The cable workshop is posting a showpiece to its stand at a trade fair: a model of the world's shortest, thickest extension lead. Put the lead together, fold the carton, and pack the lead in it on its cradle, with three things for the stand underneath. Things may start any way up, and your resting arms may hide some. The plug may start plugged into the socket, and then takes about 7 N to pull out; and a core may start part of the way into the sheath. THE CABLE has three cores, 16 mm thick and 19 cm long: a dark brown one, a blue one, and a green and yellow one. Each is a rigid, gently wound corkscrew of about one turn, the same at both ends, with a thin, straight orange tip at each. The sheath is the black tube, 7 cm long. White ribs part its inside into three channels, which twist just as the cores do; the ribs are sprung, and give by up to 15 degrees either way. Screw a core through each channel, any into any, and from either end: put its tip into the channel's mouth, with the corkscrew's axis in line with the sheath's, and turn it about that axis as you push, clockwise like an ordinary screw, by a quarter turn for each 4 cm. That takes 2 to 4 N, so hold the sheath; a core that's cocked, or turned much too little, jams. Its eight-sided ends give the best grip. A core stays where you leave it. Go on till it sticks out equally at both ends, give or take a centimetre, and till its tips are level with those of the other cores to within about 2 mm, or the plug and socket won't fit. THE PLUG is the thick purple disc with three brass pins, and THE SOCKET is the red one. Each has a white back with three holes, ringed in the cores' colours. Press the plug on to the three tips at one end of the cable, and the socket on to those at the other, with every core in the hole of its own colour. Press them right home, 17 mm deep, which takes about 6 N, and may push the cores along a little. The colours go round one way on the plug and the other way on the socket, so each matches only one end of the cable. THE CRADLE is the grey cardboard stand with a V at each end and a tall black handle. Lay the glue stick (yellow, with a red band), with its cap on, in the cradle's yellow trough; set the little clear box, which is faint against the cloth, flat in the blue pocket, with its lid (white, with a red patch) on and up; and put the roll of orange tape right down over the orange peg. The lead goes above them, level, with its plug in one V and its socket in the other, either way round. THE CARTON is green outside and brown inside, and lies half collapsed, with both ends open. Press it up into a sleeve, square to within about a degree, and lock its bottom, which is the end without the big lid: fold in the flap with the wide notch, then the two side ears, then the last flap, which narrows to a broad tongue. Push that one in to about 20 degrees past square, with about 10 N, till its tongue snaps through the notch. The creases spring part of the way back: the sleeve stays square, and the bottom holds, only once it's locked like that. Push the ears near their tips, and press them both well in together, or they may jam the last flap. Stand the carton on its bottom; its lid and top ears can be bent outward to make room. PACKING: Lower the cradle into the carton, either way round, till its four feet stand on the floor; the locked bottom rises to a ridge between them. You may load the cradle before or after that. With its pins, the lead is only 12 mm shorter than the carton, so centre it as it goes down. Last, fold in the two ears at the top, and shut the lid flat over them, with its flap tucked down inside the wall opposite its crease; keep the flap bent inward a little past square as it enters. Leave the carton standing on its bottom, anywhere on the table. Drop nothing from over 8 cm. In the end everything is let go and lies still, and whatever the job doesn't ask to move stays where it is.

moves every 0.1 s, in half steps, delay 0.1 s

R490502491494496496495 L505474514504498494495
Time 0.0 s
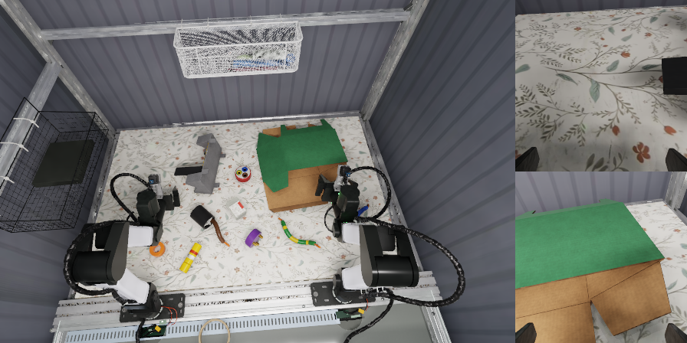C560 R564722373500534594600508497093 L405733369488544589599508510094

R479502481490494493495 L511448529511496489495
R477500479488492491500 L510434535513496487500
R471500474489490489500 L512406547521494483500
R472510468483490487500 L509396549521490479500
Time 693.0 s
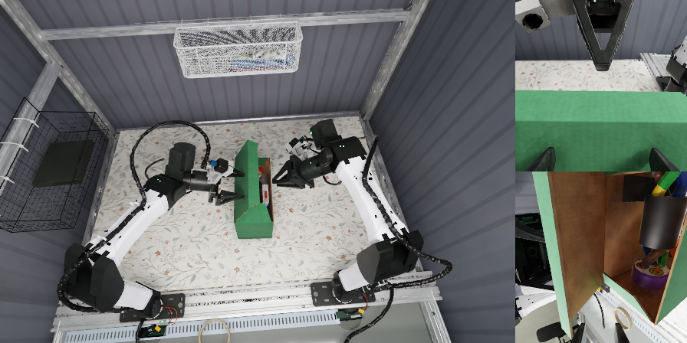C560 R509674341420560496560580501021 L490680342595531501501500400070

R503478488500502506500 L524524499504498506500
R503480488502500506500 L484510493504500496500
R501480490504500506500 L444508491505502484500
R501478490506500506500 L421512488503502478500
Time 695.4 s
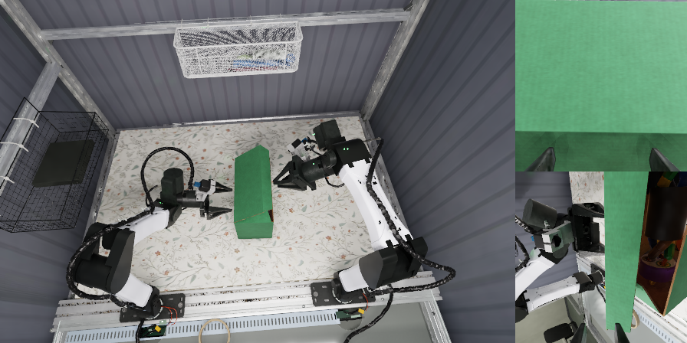C560 R509672339419558497558581500021 L476704342599514503503501400070

R497502512 L498492494
R497502512 L498492494
R497502512 L498492494
R497502512 L498492494
R497502512 L498492494
R497502512 L498492494
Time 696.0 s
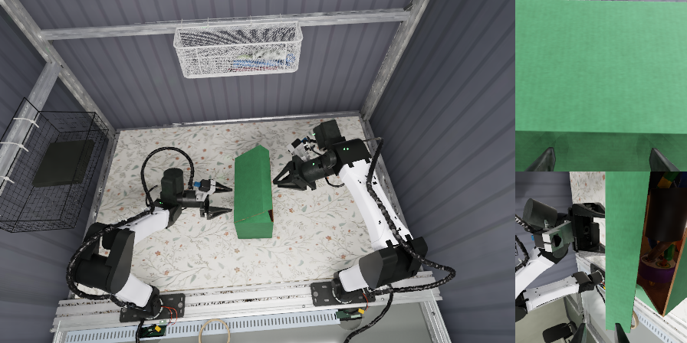C560 R509672340419558497558581501021 L476704342599514503503500400070

R497502510 L498492492
R498502506 L498494492
L500494492
L500494492
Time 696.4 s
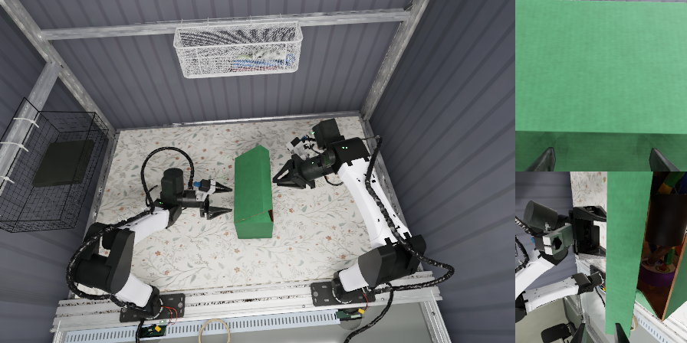C560 R509672341419558498558581502021 L476704342599514503503500400070

L500494492
L498494494
R492510500 L502494494
R484518501502502498500 L504494496
R478524499 L506496498504500498500
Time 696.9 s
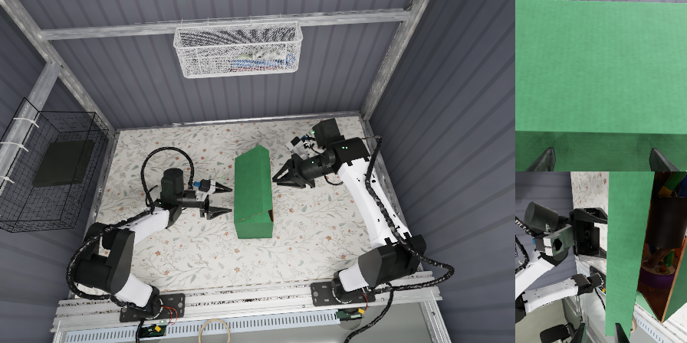C560 R508672342419558499558581504021 L476703342599514502502500400070

R482526495 L504496498
R488520495 L506498498
R492514496 L506498500
R492514494 L506500502
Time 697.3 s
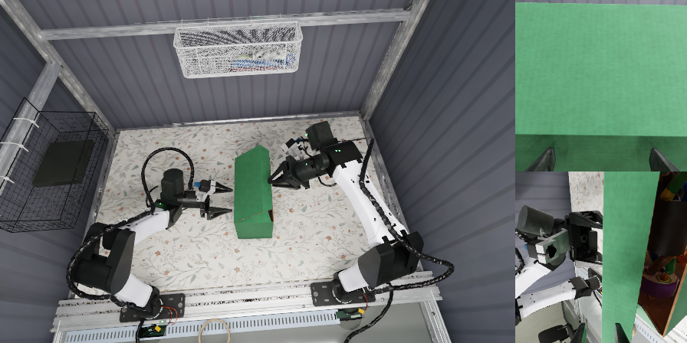C560 R505676342419558499558581503021 L477703342599513502502501400070

R491514489 L504502502500498502500
R493510490 L504504502
R497506490 L504504502
R500504492 L502504502
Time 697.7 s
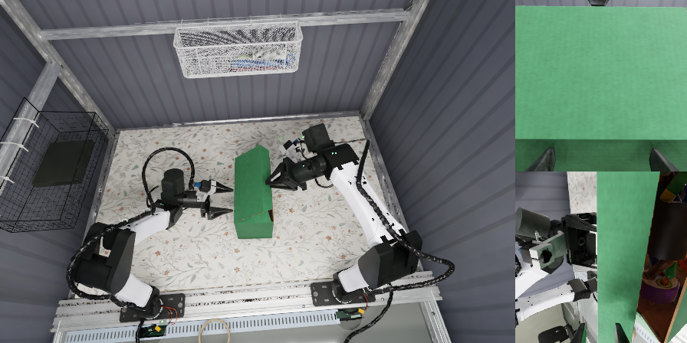C560 R504678342419558499558581503021 L477703342599513502501501400070

R503502490 L500502502
R503504488496502500500 L498500500500500500500
R503504488
R503504486
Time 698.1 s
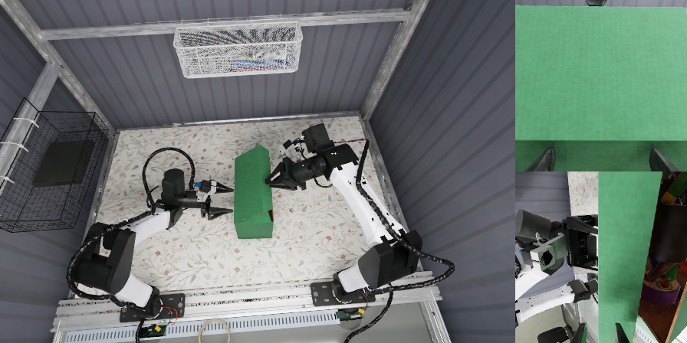C560 R504678343419558499558581503021 L477703341599513501501501400070

R503504486
R503504488
R503502488
R503502488
R503502486
R503502488
R503502488
R503502486
R503502486
R503502488
R503502488
R503502488
R503502486
R503502488
R503502488
R503502488
R503500488
R503500488
R503500490
R503500490
R503500490
R503500490
R503500490
R501500490
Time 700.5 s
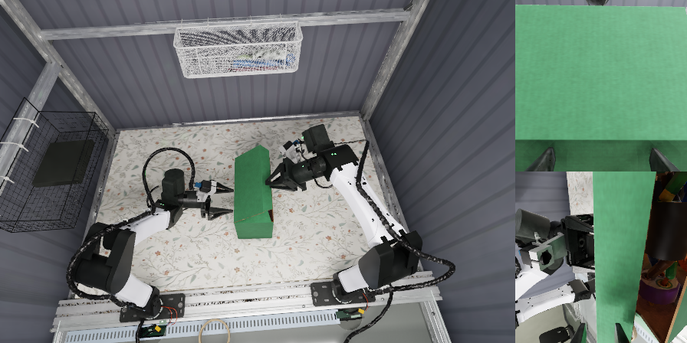C560 R504678342419558499558581502021 L477703341599513501501501400070

R500500494
hold
hold
hold
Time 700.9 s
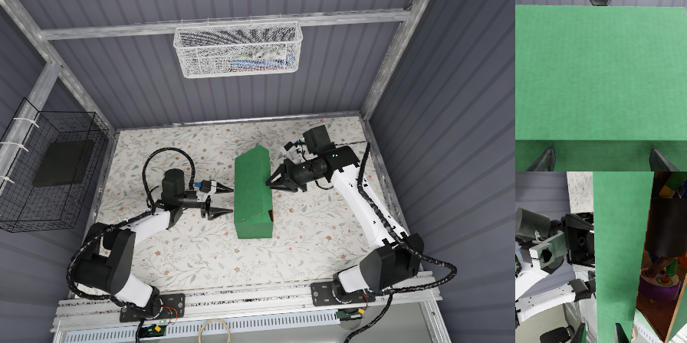C560 R504678341419558499558581501021 L477703341599513501501501400070

R496506498 L502500500
R494510498 L504500500
R498522498498500498500
R504526500498500496500
R510530503 L504498500
R514538503 L504498500
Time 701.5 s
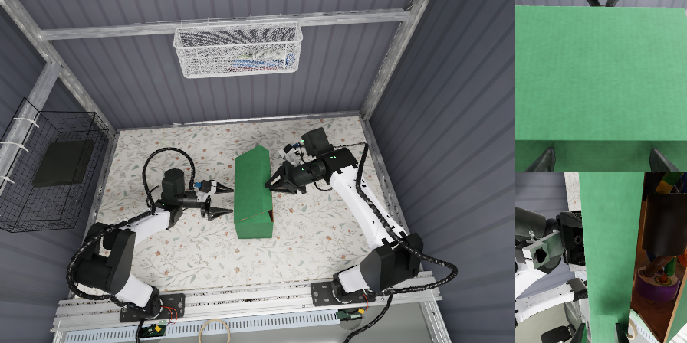C560 R504680341419558498558581501021 L477703341599513501501501400070

R516548501 L504498500
R512554499496498496500 L504498500
R508548500 L504498500
R504540500500494500500 L506498498
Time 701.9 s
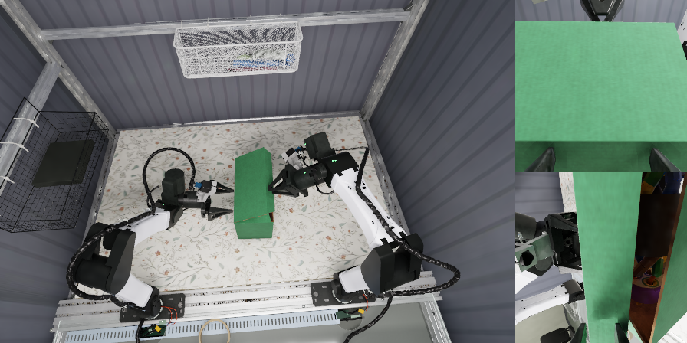C560 R506686341420559499559580499021 L478703341599513501501500400070

R498530498502494502500 L506496498502500500500
R496526498502492504500 L508496498
R488514495502490508500 L510496497504504500500
R482504493501488510500 L514494493504506500500
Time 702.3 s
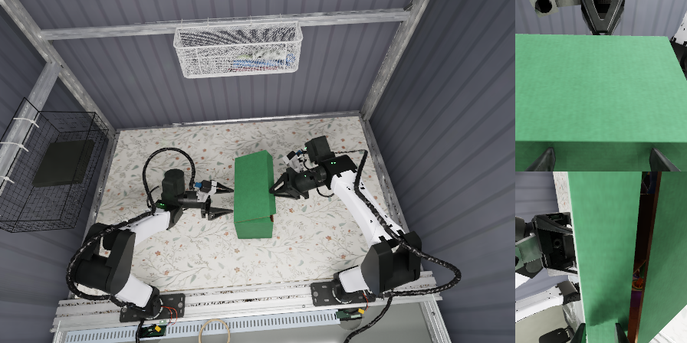C560 R507689341420560498560580500021 L478703341599513501501500400070

R476500491499488512500 L517494491504506498500
R473500489499488514500 L519492489504506498500
R471502488499488514500 L519492489504508498500
R469502488499488512500 L519492489504508498500
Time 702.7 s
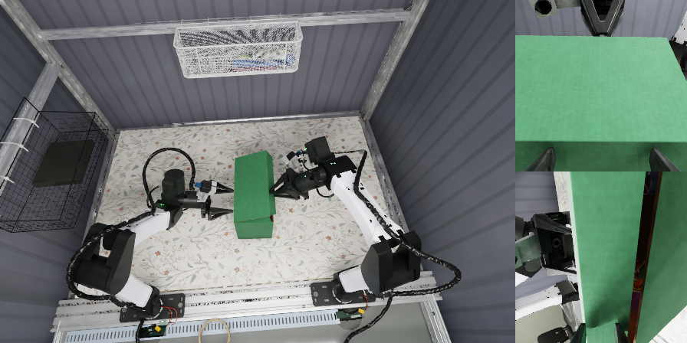C560 R507690341419559498559581501021 L478703341599513501501500400070

R467500488497488512500 L521492489504508498500
R465500488497488512500 L521492489504508498500
R463502488497488512500 L521490487504508498500
R459502488497486512500 L521490487504508498500
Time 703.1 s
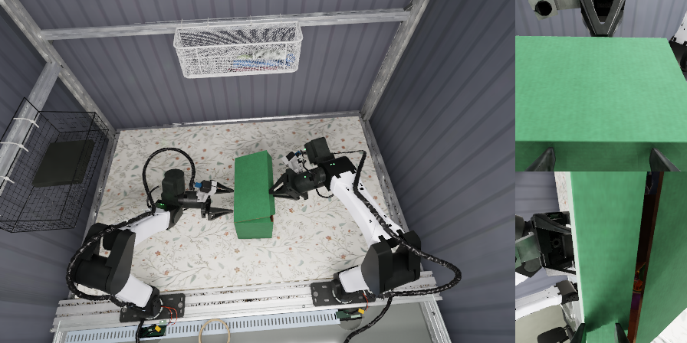C560 R507690341419559498559581501021 L478703341599513502501500400070

R457504488497486512500 L523490487504508498500
R455504486497486512500 L523490485506510498500
R453506486497484512500 L523490485506510498500
R449506485499484512500 L525490485506510498500
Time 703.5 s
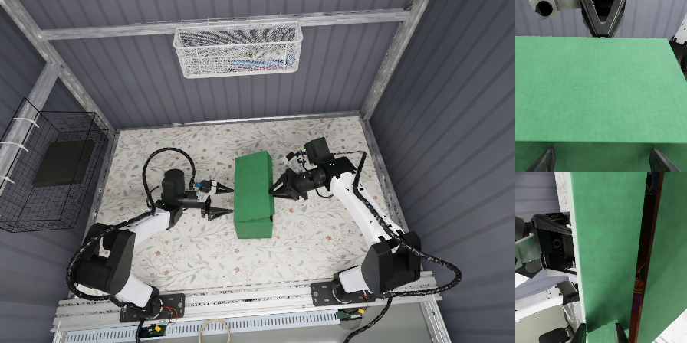C560 R505690340419559498559581502021 L478703341599513502502500400070

R459506486497486512500 L525490485506510498500
R465506486495488512500 L525490485506510498500
R474508491496490508500 L521492489504508498500
R482512493496492506500 L516494493504506498500
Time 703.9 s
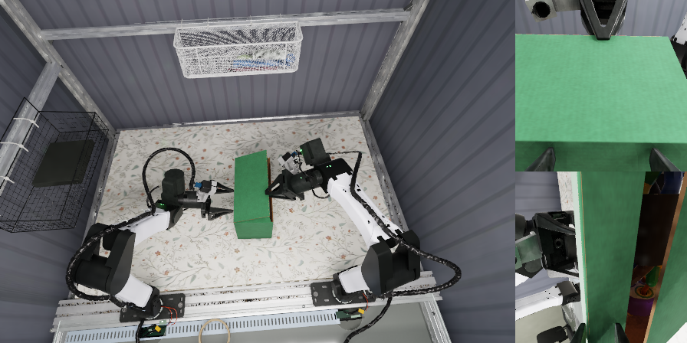C560 R504690340419558498558581502021 L478703341599513502502500400070

R488518495496494502500 L512494495
R494526498496496500500 L510496497502504500500
R500536498494498498500 L510496497
R504544498494500496500 L508496498
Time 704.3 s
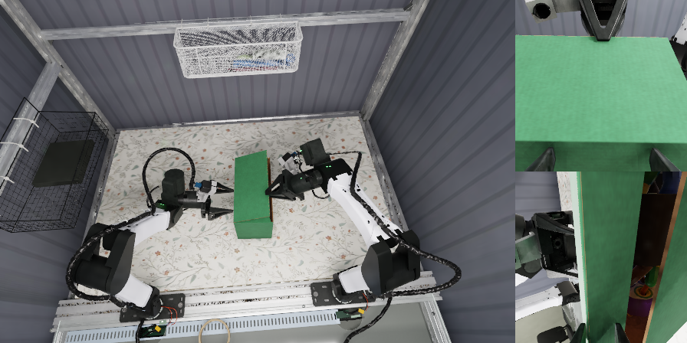C560 R504691340419558498558581502021 L478703341599513502502500400070

R506546498494500494500 L506498498502502500500
R508548498492500492500 L506498498
R506544498492500492500 L506498500
R506544498492500492500 L506498500
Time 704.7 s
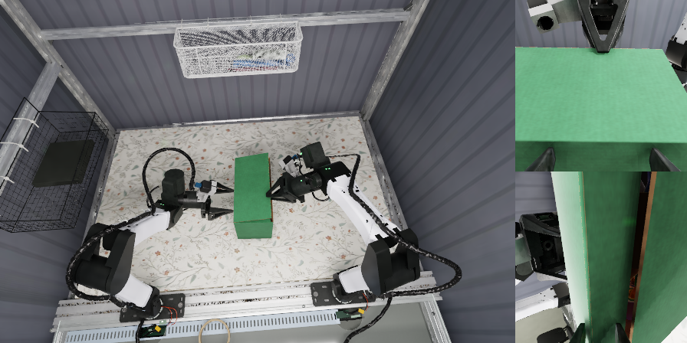C560 R505695340419559498559581501022 L478703341599513502501501400070

R506542498492500492500 L506498500
R508538498492500492500 L504498500
R514530503494502492500 L502500502500500500500
R518526505496502492500 L498500504
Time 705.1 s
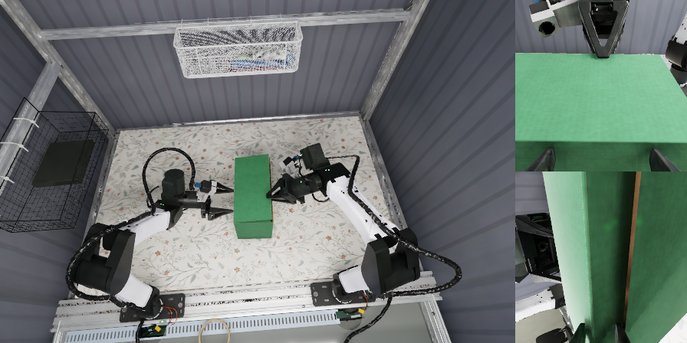C560 R505696340420560498560580500022 L478703341599513502501501400070

R520522503496500494500 L498500504
R522516503496500496500 L496500504
R524512503496500498500 L494500504
R524506503498500500500 L494500504
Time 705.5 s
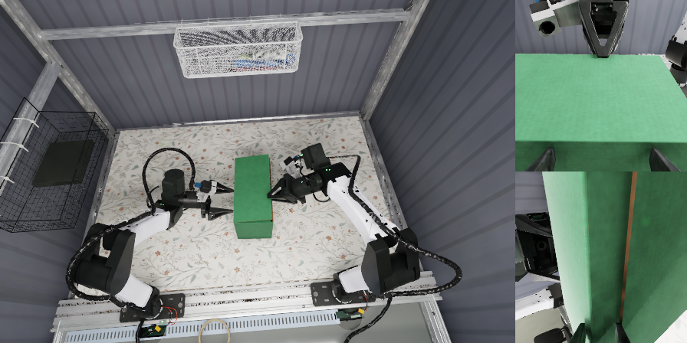C560 R506696340420560499559580502022 L478703341599513501501501400070

R522498501 L494498504
R522494501498498500500 L494498502
R520488501 L494498504
R516486501 L494496504
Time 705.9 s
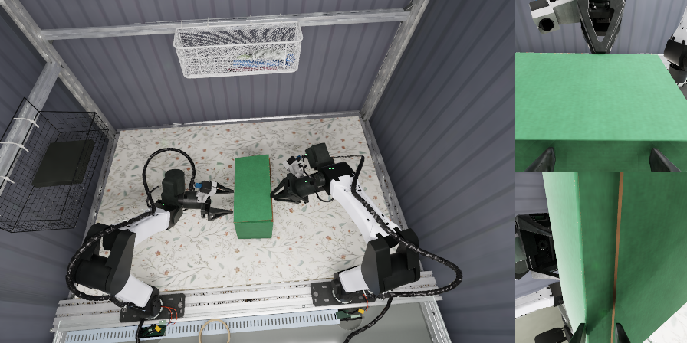C560 R509696340419559498559581501022 L478703341599513501501500400070

R514482503 L492496504
R514482505 L492496506
R516480505 L490496505
R512486505 L492496506
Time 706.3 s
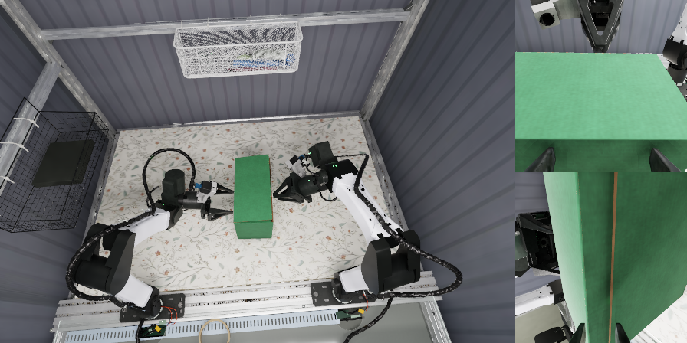C560 R511694340420560498560580501022 L477703340599513500500500400070

R506490504 L492496506
R502492504 L492494506
R502490506 L492494506
R502490506 L492494508
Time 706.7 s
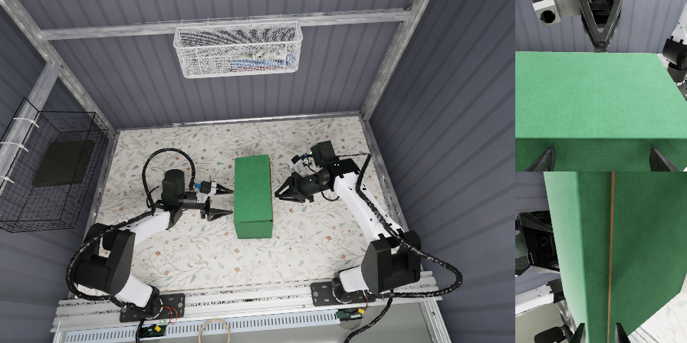C560 R512694340420560498560580501022 L477703340599513500500500400070

R502490506 L492496508
R502490508 L492496508
R502490508 L494496508
R502490508 L494496508
R502490508 L494496508
R502492508 L494496508
R500494506 L494496508
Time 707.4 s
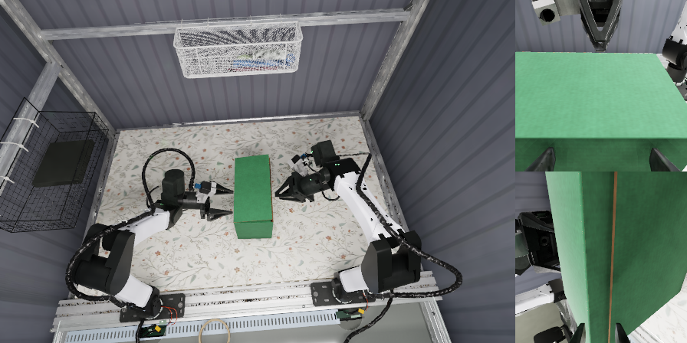C560 R512693341420560499560580502022 L477703340599513500500500400070

L494496508
L496496506
L498496504
L500496502
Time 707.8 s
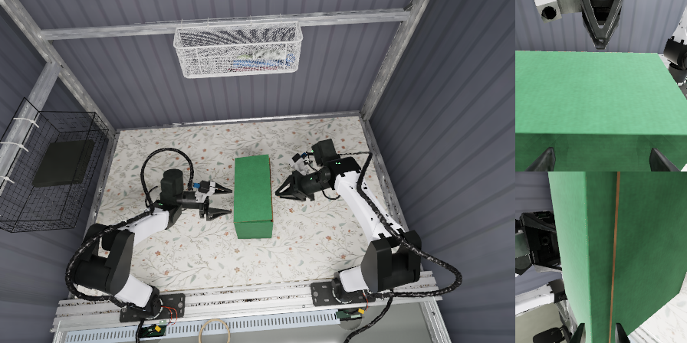C560 R512693341420560498560580502022 L476703341599513501501500400070

L500496502
L500496502
L500496502
L500496504
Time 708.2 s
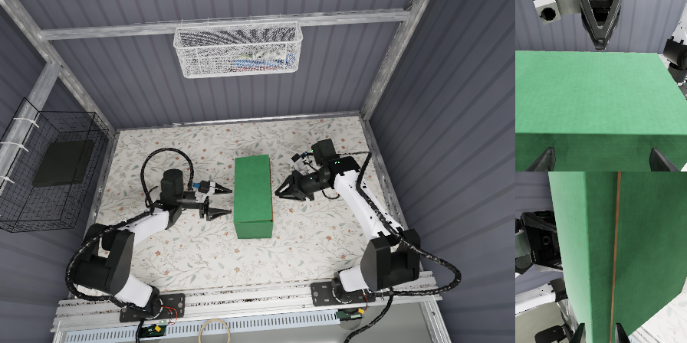C560 R512693341420559498559580502022 L476703341599513501501500400070

L500496504
L500496502
L500496502
hold
R512496501 L500492502500498502500
R526492501 L498488502500498506500
R544486500 L498480504501498510500
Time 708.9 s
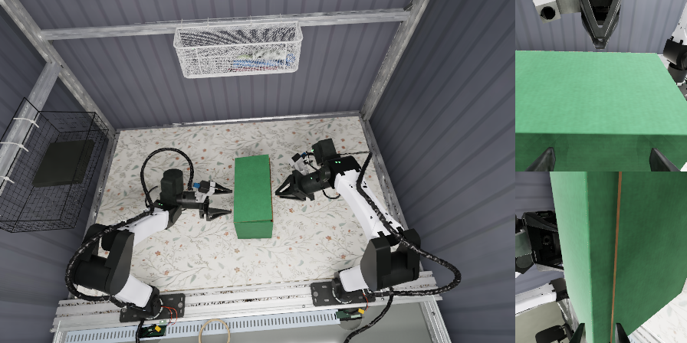C560 R513692342419559498559581501022 L476703340599514501501499400070

R552484497 L496476504501498514500
R557484491 L496480504499498518500
R555484485 L494488502495496520500
R543490480496494502500 L492492502493496524500
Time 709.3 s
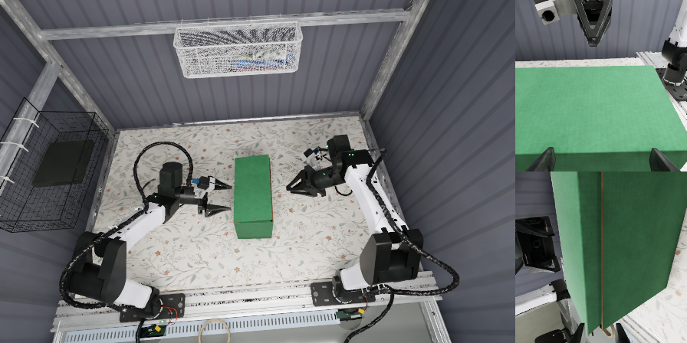C560 R523689344420559501559580501022 L476696341598518500499504400070

R531492478496494502500 L492494498493496526500
R513496479496494502500 L508488498492496534500
R503498482496494502500 L524484495494496540500
R499500486 L550486493494496544500
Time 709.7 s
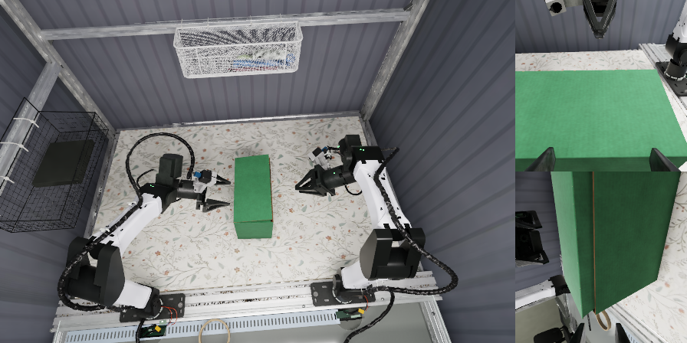C560 R527688343419559500559581503022 L477690343596529501500504400070

R499500490 L567496489491496548500
R498500492 L550514495488492539500
R498500494 L550524507488490541500
R498502494 L553532513484488545500
